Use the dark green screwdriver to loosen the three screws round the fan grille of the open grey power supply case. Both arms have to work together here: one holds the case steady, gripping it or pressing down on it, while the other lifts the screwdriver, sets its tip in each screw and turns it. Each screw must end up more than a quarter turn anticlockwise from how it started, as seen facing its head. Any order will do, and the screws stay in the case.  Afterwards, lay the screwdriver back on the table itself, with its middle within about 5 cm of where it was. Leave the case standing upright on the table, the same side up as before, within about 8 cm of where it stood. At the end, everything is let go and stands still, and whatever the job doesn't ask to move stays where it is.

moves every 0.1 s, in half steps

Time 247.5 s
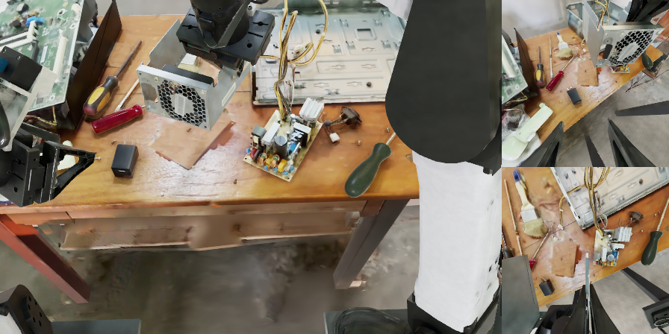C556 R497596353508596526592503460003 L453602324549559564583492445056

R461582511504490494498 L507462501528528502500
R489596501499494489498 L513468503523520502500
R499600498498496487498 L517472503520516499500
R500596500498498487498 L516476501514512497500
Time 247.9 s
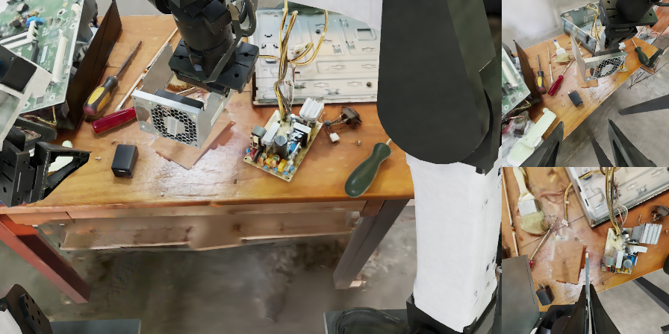C556 R494608354506596528593505463003 L452600324552557564579497439056

R498582501499498489498 L513478500513510495500
R497574504499498489498 L513478500511508495500
R496566505499498489498 L512482501509506495500
R495564507499498489498 L509486500507504496500
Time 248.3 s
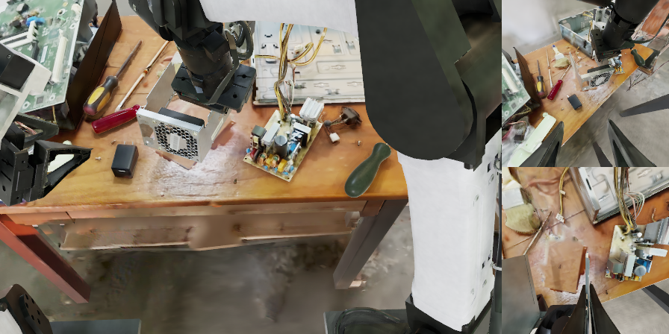C556 R493617355506596527593505463003 L453598325554553565577498437056

R495562507499498489498 L506492499
R496560506500498491498 L503496501
R496554506500498491498
R498548505499498489498
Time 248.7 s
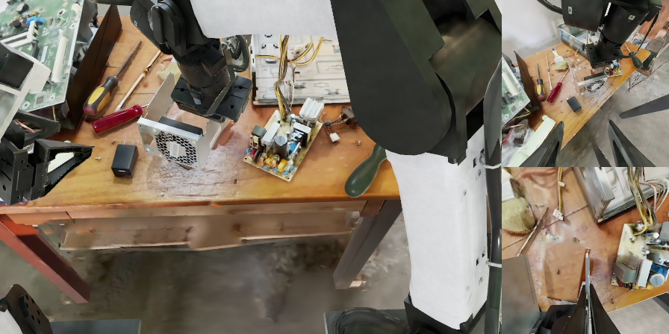C556 R492623356506596527593504463003 L454598325556552565577498436056

R499538503499498489498
R501530502500498491498
R499522503501498493498
R501522502501498493498
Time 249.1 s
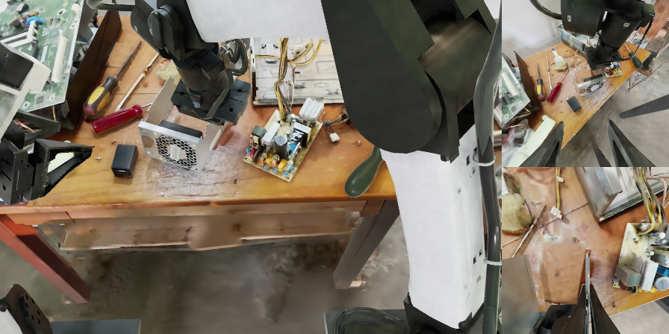C556 R492625356507596527593504463003 L454598325556552565577498436056

R501522502501498493498
R503522501500498491498
R502520499500500491498
R502514499501500493498
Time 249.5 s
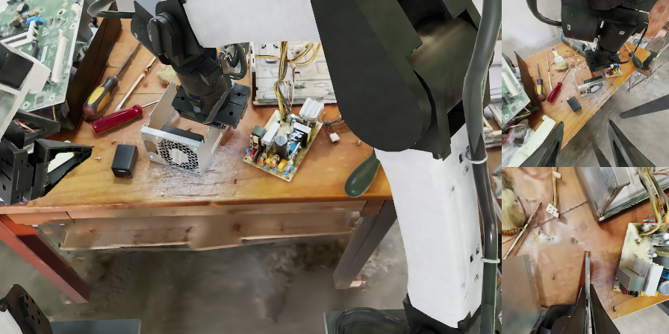C556 R492627356509596527593501464003 L454598325556552565577498436056

hold
hold
hold
hold
R500500500500500500540
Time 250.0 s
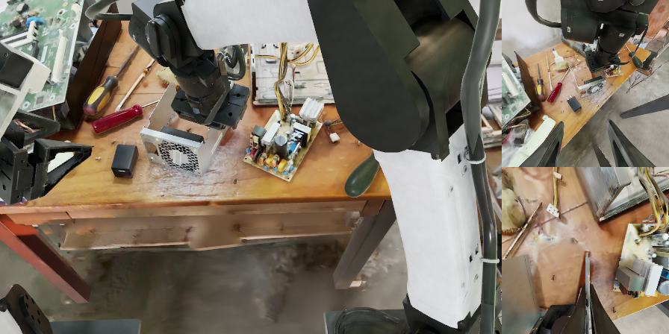C556 R492627356510596527593501464011 L454597325556552565577499436056

R500498500500500500540
R488474511505500504525
R475448522509500509500
R475424522509500509500
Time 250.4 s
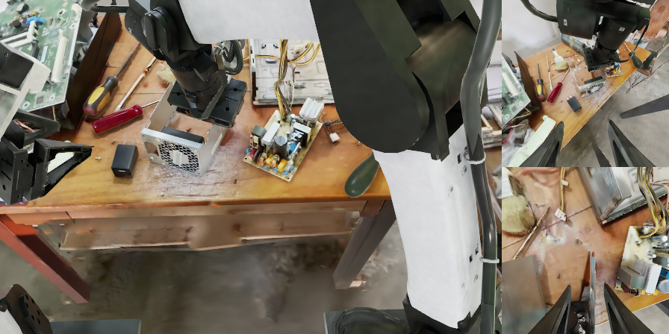C556 R490624358508595529593503464043 L454598325556552565577499436056

R485414514505500506500
R495400507505500504511
R496382505505500504511
R496378505505500506515
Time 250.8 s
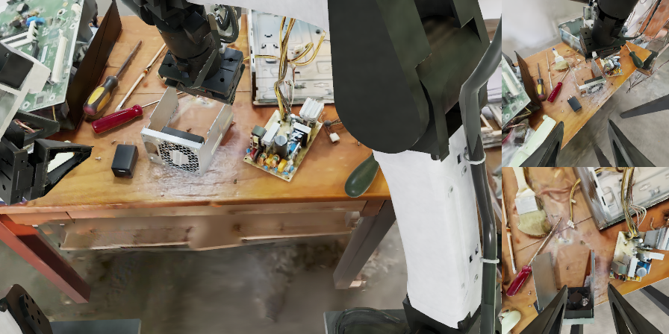C556 R489611358509596528593501464056 L454598325555552565577499436056

R495382507509500509511
R505426497504500503515
R513464486496500497511
R513482486496500497505
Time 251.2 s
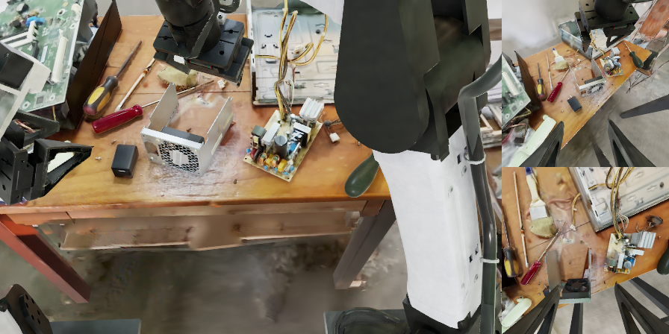C556 R490602357510596527593500464073 L454598325555552565577499436056

R504482495
R502482499
R502482499
R502482499
R502482499
R500482500
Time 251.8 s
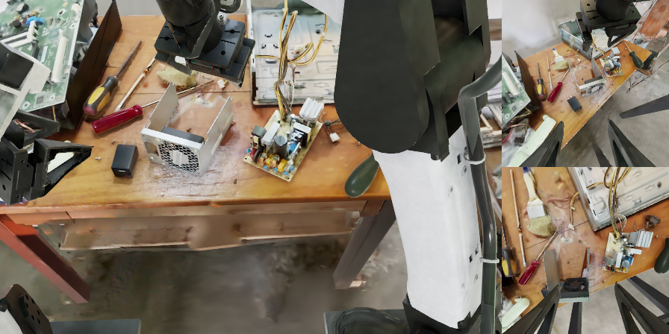C556 R491602357511596527593500464073 L454598325555552565577499436056

R500484500
R500488500
R502488499
R500488500
R500490500
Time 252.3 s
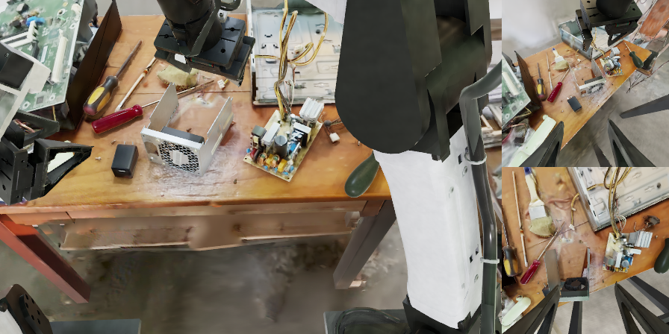C556 R490601357510596527593500464073 L454598325555552565577499436056

R500492500
R500496500
hold
hold
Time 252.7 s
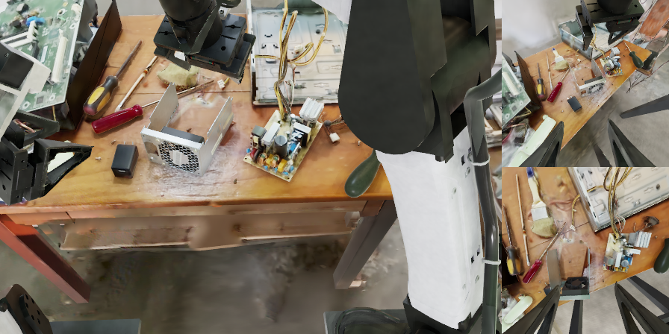C556 R490600357510596528593501464073 L454598325555552565577499436056

hold
hold
hold
hold
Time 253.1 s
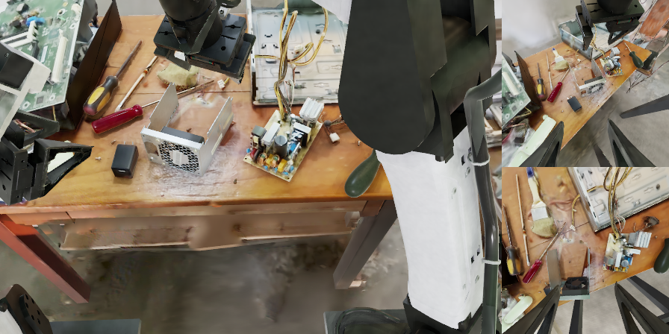C556 R490600357510596528593501464073 L454598325555552565577499436056

hold
hold
hold
hold
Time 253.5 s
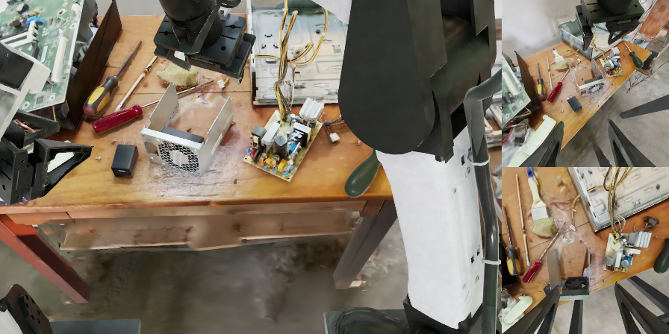C556 R490600357510596528593501464073 L454598325555552565577499436056

hold
hold
hold
hold
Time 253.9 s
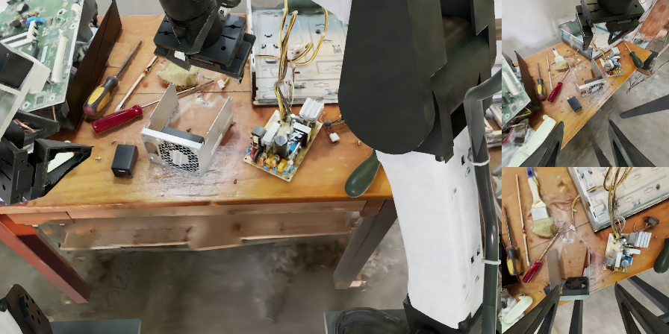C556 R490600357510596528593501464073 L454598325555552565577499436056

done
